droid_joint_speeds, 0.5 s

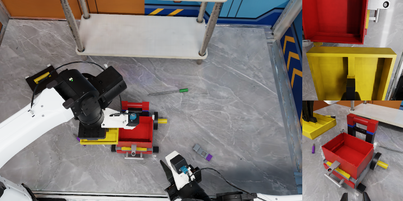R joints 94 35 21 -20 54 29, 123 -94 158, 77 54 -34, 57 -82 1, 18. L joints -45 94 91 -85 0 42, 205 97 178, 2 -2 -100, -100 -3 -2, 8. Camera -43 -40 890, 43 -1 -90, 2 -100 2

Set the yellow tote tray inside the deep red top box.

[0.01, 0.00, 0.00, -0.01, 0.01, 0.01, 0.80, -0.24, 0.40, 0.57, -0.19, -0.01, -0.18, 1.00]
